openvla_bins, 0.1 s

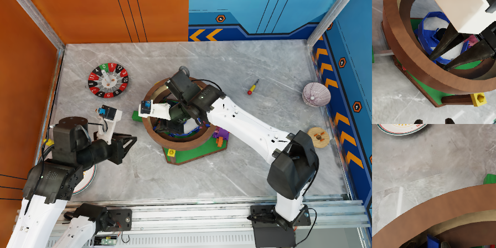R -92 10 720, -68 39 63, -6 -88 47, 19. L -163 43 646, 57 -24 79, 82 25 -51, 18. Camera 837, 0 -36 -93

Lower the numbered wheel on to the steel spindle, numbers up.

140 122 122 128 129 131 51 122 111 132 124 119 120 122
